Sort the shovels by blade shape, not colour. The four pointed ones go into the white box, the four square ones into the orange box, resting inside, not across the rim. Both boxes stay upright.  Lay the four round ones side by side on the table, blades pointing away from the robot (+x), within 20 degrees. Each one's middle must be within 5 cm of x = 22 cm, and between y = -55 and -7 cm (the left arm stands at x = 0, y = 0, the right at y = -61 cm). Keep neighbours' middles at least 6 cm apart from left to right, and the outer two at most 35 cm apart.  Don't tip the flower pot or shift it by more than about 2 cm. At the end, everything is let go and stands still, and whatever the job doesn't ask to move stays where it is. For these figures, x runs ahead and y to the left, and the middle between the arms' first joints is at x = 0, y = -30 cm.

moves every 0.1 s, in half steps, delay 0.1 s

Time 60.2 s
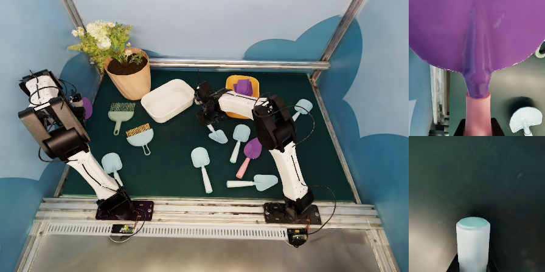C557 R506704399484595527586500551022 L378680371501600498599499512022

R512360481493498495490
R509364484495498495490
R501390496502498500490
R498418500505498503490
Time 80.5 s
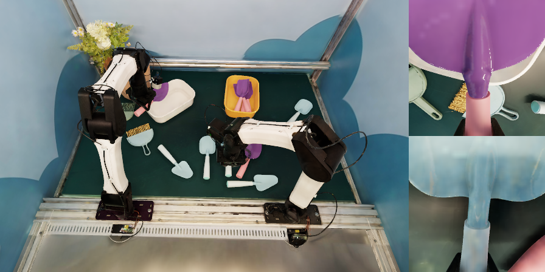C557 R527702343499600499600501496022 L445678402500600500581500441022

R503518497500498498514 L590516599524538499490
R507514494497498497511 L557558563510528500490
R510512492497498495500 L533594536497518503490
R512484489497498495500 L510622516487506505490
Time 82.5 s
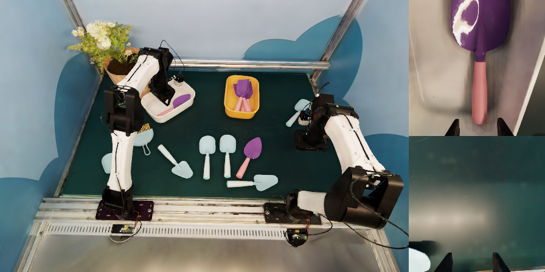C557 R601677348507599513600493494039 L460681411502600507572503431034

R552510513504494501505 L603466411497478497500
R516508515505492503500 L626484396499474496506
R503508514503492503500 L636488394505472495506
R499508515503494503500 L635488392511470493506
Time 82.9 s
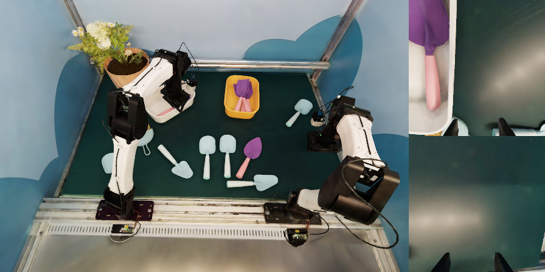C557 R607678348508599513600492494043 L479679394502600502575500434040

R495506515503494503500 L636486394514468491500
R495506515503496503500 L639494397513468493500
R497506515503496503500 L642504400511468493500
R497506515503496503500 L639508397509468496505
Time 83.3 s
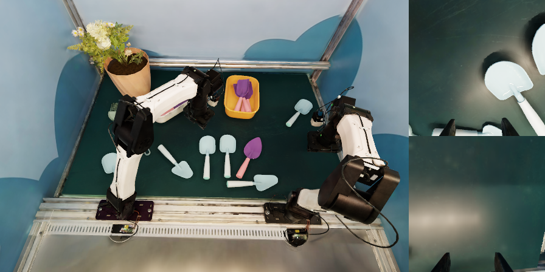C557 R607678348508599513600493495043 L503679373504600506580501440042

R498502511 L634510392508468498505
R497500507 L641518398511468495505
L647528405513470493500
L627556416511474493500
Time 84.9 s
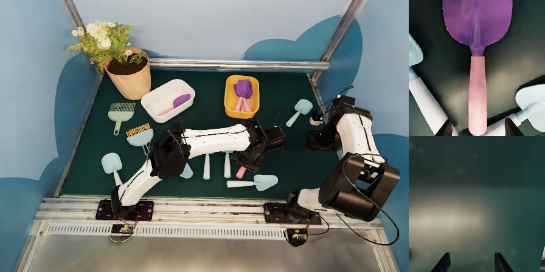C557 R607679350506599515600494497043 L542692341507599514586501450049

hold
hold
hold
hold
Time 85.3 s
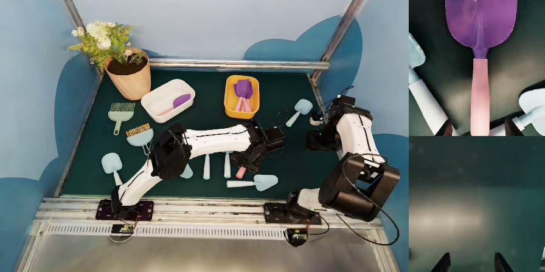C557 R607679350506599515600494497043 L542692341507599515586502450049

L504530501
L511562502
L511572504
L510568506498502500500
L510546508
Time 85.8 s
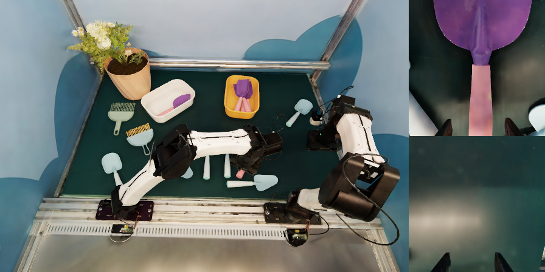C557 R607679350506599514600494497043 L541703341504599514586504450049

L512528508
L511524504
L512532506
L511538504
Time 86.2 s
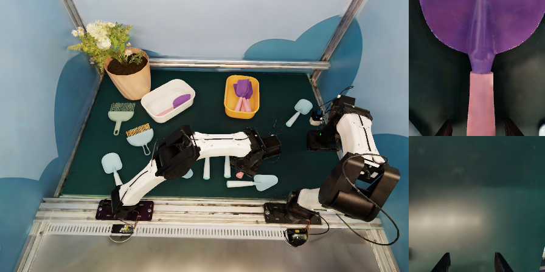C557 R607679350506599514600494497043 L542704341504599514586503450049

L511544504
L511544504499502496460
L511542504500502498460
L501534506500500502479
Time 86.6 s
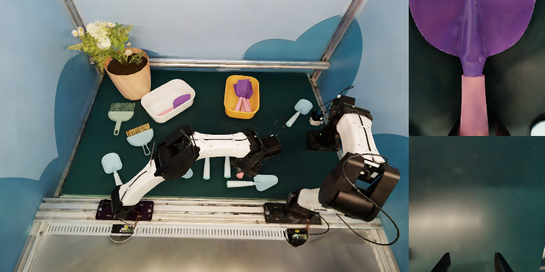C557 R607679350506599514600494497043 L544705341509599514586500449023

L494526508501500504487
L493524506499500504487
L491522506499500506487
L491488504501500504490
L489454505500500502490
L478418501500500508490
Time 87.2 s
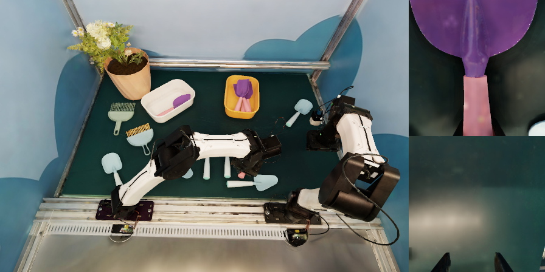C557 R607679350506599514600494497043 L544704341508599514586500449023

L469382497498500511490
L477376499496500511490
L475392497495502513490
L486416501497502507490
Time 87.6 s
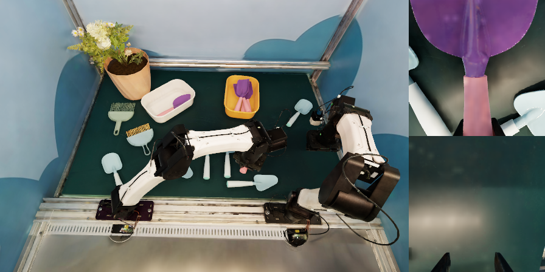C557 R607679350506599514600494497043 L544687341508599514586501449023

L495446503500502502490
L490476502
L490486502
L490492502
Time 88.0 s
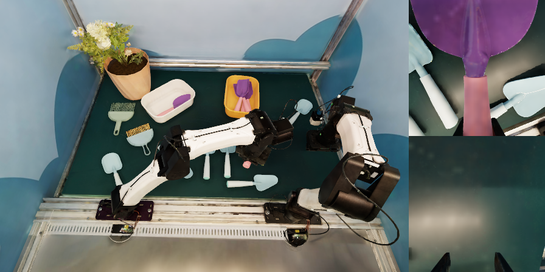C557 R607679350506599514600494497043 L544681341507599515586501449022

L493490504
L495490503
L495490503
L497490505
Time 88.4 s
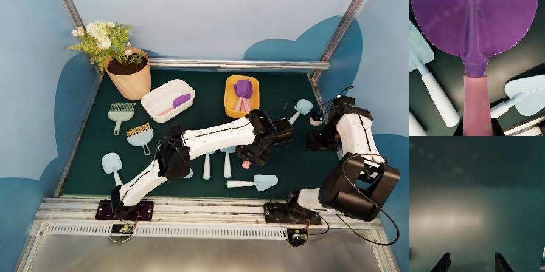C557 R607679350506599514600494497043 L544681341506599514586502449022

L499492504
L501494504
L499498504
hold
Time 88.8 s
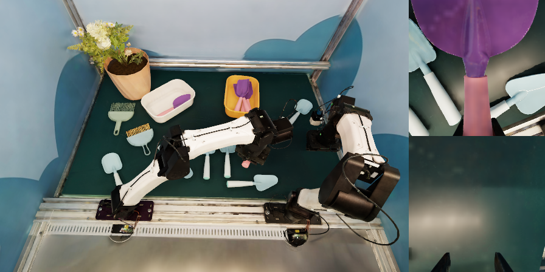C557 R607679350506599514600494497043 L544680342507599514586502449022

hold
hold
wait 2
L493476514501504494490
L482454529502508489490
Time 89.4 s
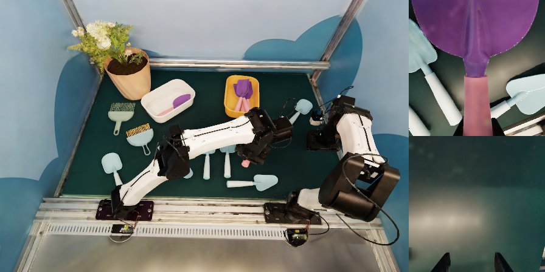C557 R607679350506599514600494497043 L543680342507599514586502448022

L455454553503516487490
L431452567503524485490
L403454581503530485490
L397460591505534485490
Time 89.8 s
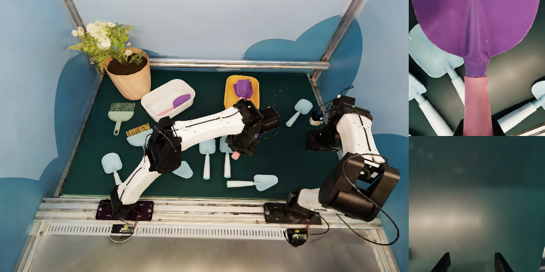C557 R607679350506599514600494497043 L530679353506599514582503443022

L388472595503534487490
L386482593502536489490
L385484591502536489490
L383482590502536489490
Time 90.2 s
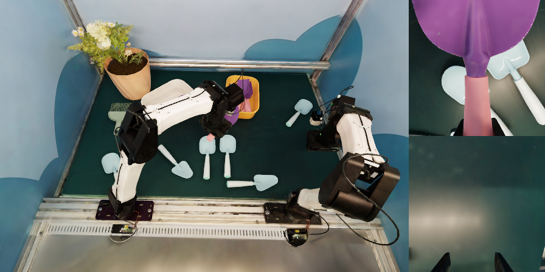C557 R607679350506599514600494497043 L507679371506599512577503436022

L385488591500538490490
L388492593496538493490
L389494591496538493490
L388496587494536491490
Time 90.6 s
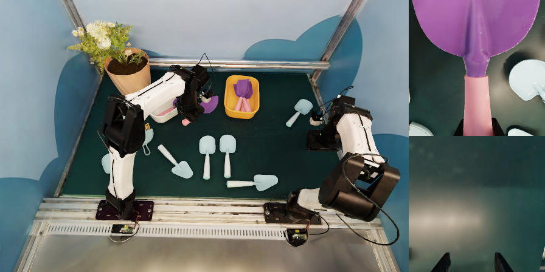C557 R607679350506599514600494497043 L484678389507599510570502429022

L390502586494536491490
L389506582492534492490
L403504581496530491490
L415502579501526487490
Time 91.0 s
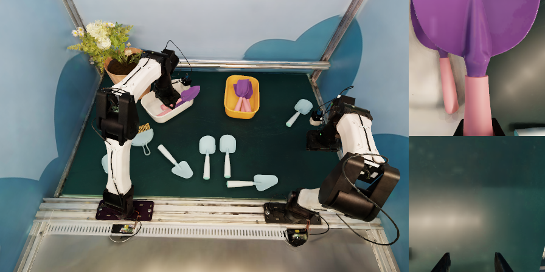C557 R607679350506599514600494497043 L461679407508599508563501423022

L444526560504520489490
L465554547504514489490
L498578527502508491490
L519594520504506491490
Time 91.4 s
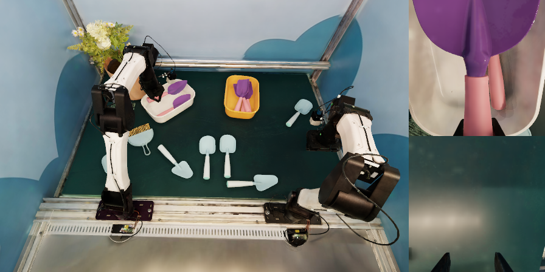C557 R607679350506599514600494497043 L449684416509599510560503420022

L528594506502504489490
L525582503502502489490
L525550503502502489490
L525528501502502489490
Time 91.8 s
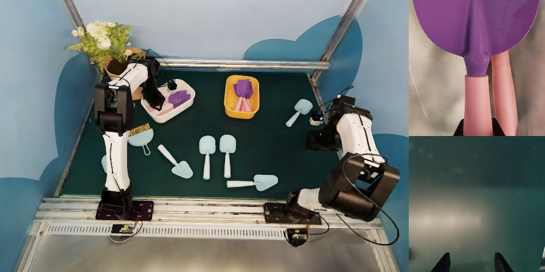C557 R607679350506599514600494497043 L449697414509599507560501420022

L525510501500502490514
L524504497500502490514
L523498495498502490511
L523494493498502490500
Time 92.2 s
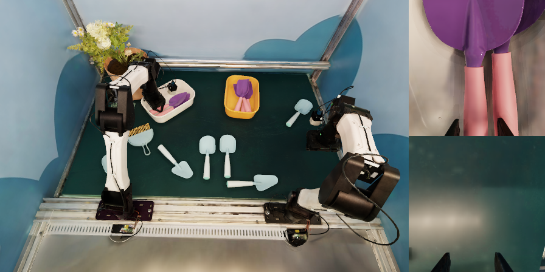C557 R607679350506599514600494497043 L449698415509599508560501420035

L522462489498502490500
L523428483498502490500
L525388482500508492500
L526360478503512493500
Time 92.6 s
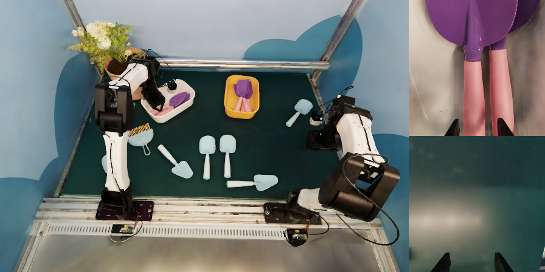C557 R607679350506599514600494497043 L449692415509599508560501420035

L530382458503530497500
L531418438504548501500
L536458406504572509505
L537476393509590512505
